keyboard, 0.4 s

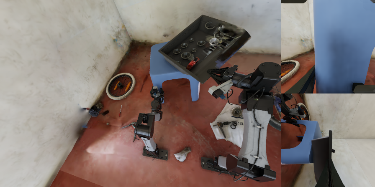R 185 488 367, -77 1 64, 0 -100 0, 4. L -111 755 530, 9 -24 97, 100 2 -8, 59. Camera 998, -27 81 52, 95 32 0

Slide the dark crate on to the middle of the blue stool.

R> d4 w1 q1 x4 L> x18
